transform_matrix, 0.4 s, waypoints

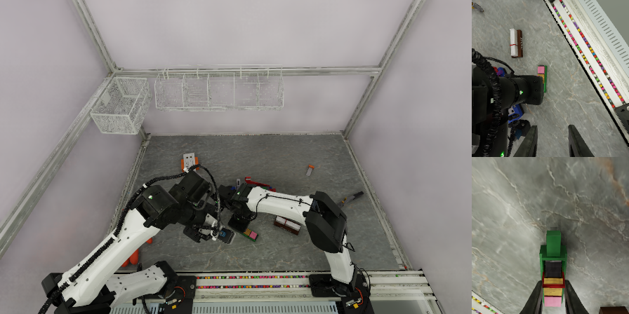R 203 39 50, 1 2 -100, 87 -49 0, 23. L 117 114 251, 3 -51 -86, -84 46 -30, 31. Camera -118 54 881, 63 0 -78, -1 -100 -1
right matrix: 0.492 0.870 0.012 0.203 0.870 -0.492 0.022 0.039 0.026 0.000 -1.000 0.050; gripper: 0.023
left matrix: -0.549 -0.835 0.026 0.117 -0.728 0.463 -0.505 0.114 0.410 -0.296 -0.863 0.251; gripper: 0.031

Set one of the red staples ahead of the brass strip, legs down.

right matrix: 0.493 0.870 0.011 0.203 0.869 -0.493 0.029 0.040 0.030 -0.005 -1.000 0.045; gripper: 0.020
left matrix: -0.549 -0.835 0.026 0.116 -0.728 0.463 -0.505 0.114 0.410 -0.296 -0.863 0.251; gripper: 0.032
